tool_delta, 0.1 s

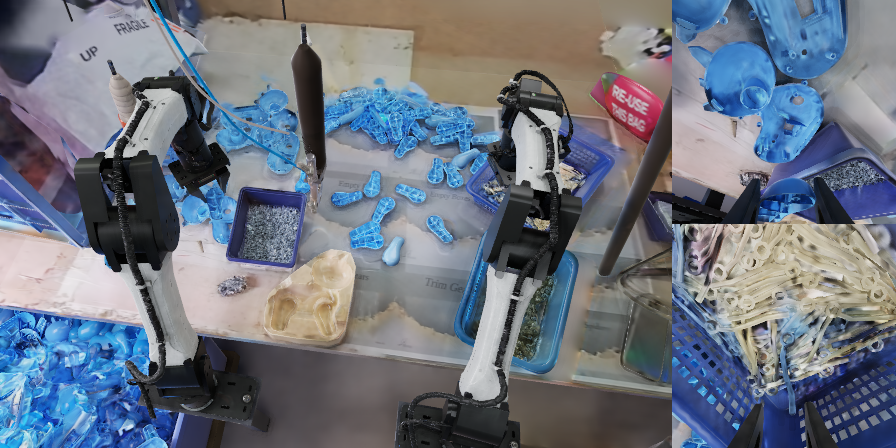R 354 783 540, 18 98 7, 21 4 -98, 29. L -263 742 491, 6 99 -11, 83 1 56, 38. Camera 851, -1 87 49, 100 2 0

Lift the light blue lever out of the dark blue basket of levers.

R500500500500500500499 L516511491493505498487
